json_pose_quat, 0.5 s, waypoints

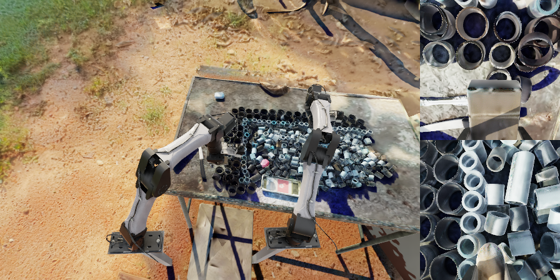R 502 -545 69, 4 -57 -82, -96 21 -19, 24. L 300 -24 117, 1 -15 -99, -100 9 -2, 37. Camera -159 25 955, 55 -2 -83, -3 -100 0
{"right": {"position": [0.502, -0.545, 0.069], "rotation": [0.164, 0.580, -0.759, 0.248], "gripper": 0.024}, "left": {"position": [0.300, -0.024, 0.117], "rotation": [0.050, 0.673, -0.736, 0.059], "gripper": 0.037}}

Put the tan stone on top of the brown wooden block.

{"right": {"position": [0.505, -0.549, 0.117], "rotation": [0.139, 0.559, -0.763, 0.293], "gripper": 0.020}, "left": {"position": [0.284, 0.056, 0.127], "rotation": [0.044, 0.521, -0.852, 0.040], "gripper": 0.032}}
